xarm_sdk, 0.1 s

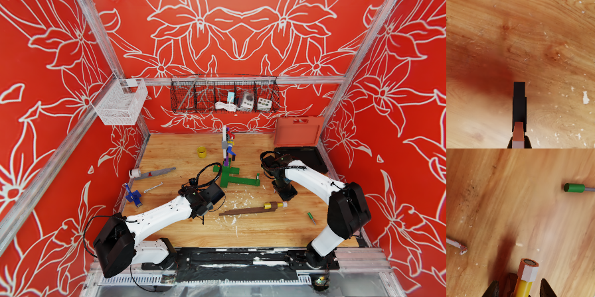R 239 -222 100, -3 -33 -95, -92 -36 15, 34. L 209 178 89, 46 17 -87, 35 -94 0, 6. Camera -138 59 881, 65 1 -76, 0 -100 -1
right.set_servo_cartesian([238.5, -222.3, 100.3, 171.1, -16.9, -66.3])
right.set_gripper_position(297)
left.set_servo_cartesian([209.0, 178.1, 89.0, 179.8, -29.2, 20.5])
left.set_gripper_position(50)

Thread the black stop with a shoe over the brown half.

right.set_servo_cartesian([238.7, -222.5, 100.1, 171.1, -17.0, -66.3])
right.set_gripper_position(294)
left.set_servo_cartesian([191.5, 144.5, 82.3, 180.2, -29.5, 14.3])
left.set_gripper_position(0)
